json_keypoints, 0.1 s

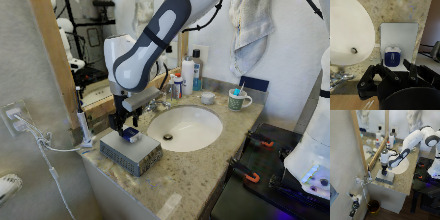R 578 243 95, 1 1 -100, -3 100 1, 74. Camera 116 584 516, 54 -67 -51, -78 -63 -1
{"arm": {"points": [576.6, 241.6, 214.7, 579.7, 195.5, 94.4, 576.7, 289.7, 95.1]}}

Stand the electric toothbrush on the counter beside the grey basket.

{"arm": {"points": [573.7, 256.5, 246.8, 590.8, 216.9, 127.8, 588.1, 297.2, 127.8]}}
